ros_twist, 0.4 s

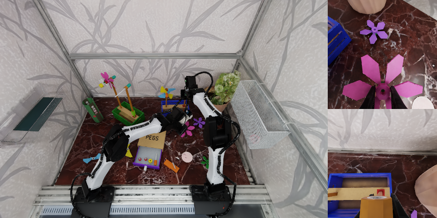R 565 -219 203, 71 1 -70, 2 -100 1, 26. L 350 -193 116, 32 -58 -75, -81 -57 10, 20. Camera -134 -61 878, 65 0 -76, -1 -100 0

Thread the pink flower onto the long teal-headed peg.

right_twist: {linear: {x: -0.019, y: -0.003, z: 0.013}, angular: {x: 0.01, y: -0.02, z: 0.00}}
right_gripper: {position: 0.026}
left_twist: {linear: {x: 0.019, y: 0.077, z: 0.083}, angular: {x: -0.25, y: 0.06, z: 0.27}}
left_gripper: {position: 0.000}
